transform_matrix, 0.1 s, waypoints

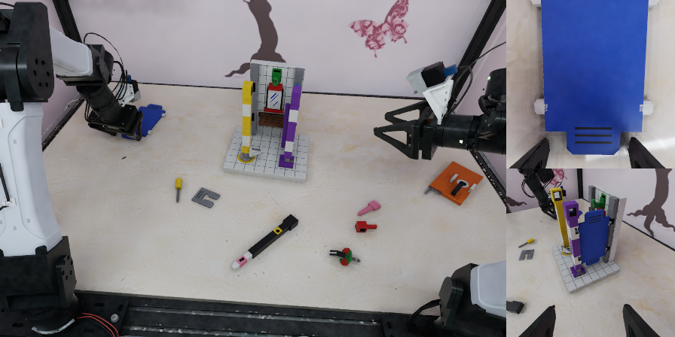R 316 -229 191, 52 80 -31, 84 -55 0, 59. L 467 359 15, 34 -6 -94, -19 -98 0, 70. Camera -193 5 543, 72 2 -69, 5 -100 3
right matrix: 0.171 0.836 0.522 0.316 0.257 -0.549 0.795 -0.229 0.951 -0.002 -0.309 0.191; gripper: 0.059
left matrix: 0.922 -0.189 0.338 0.467 -0.179 -0.982 -0.062 0.359 0.344 -0.004 -0.939 0.015; gripper: 0.070

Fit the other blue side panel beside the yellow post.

right matrix: 0.173 0.837 0.519 0.316 0.256 -0.547 0.797 -0.229 0.951 -0.005 -0.309 0.191; gripper: 0.060
left matrix: 0.925 -0.194 0.328 0.466 -0.182 -0.981 -0.065 0.358 0.335 0.001 -0.942 0.014; gripper: 0.000
